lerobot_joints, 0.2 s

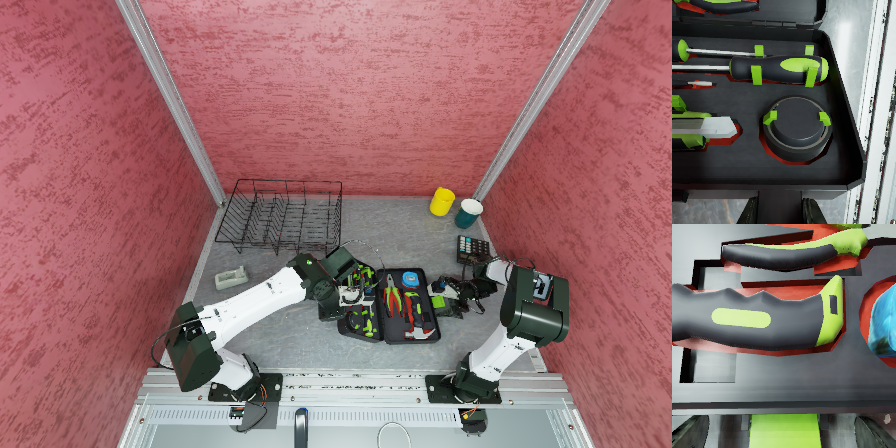R joints -19 101 52 -54 -37 -114, 249 -284 24, 1 62 -78, 100 1 2, 85. L joints -52 84 73 -64 11 33, 165 43 161, -1 -31 -95, -100 -7 3, 24. Camera -113 58 898, 62 0 -78, 1 -100 1
{"right_j1.pos": -18.7, "right_j2.pos": 101.3, "right_j3.pos": 52.2, "right_j4.pos": -54.2, "right_j5.pos": -36.9, "right_j6.pos": -114.4, "right_grip.pos": 86, "left_j1.pos": -51.8, "left_j2.pos": 84.2, "left_j3.pos": 73.5, "left_j4.pos": -64.5, "left_j5.pos": 11.2, "left_j6.pos": 32.6, "left_grip.pos": 24}

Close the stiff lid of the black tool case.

{"right_j1.pos": -18.4, "right_j2.pos": 101.5, "right_j3.pos": 52.5, "right_j4.pos": -55.4, "right_j5.pos": -37.8, "right_j6.pos": -114.3, "right_grip.pos": 86, "left_j1.pos": -48.9, "left_j2.pos": 76.4, "left_j3.pos": 64.0, "left_j4.pos": -50.7, "left_j5.pos": 19.9, "left_j6.pos": 33.6, "left_grip.pos": 0}
